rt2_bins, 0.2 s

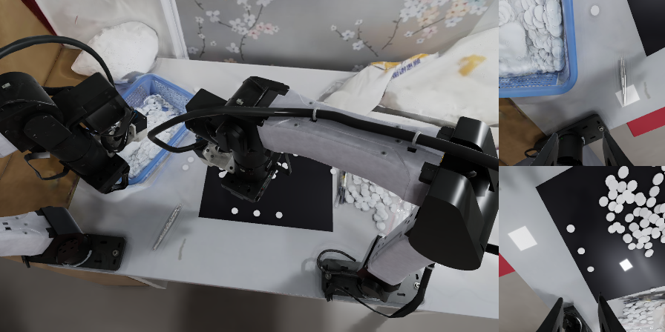R 128 -56 131, -1 -1 -100, 92 -39 0, 30. L 118 208 145, 7 -4 -100, -51 -86 0, 40. Camera -106 -81 704, 44 6 -90, 11 -99 -1

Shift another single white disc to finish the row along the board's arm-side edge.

1 128 128 128 128 128 128 172 128 128 128 128 128 128 143
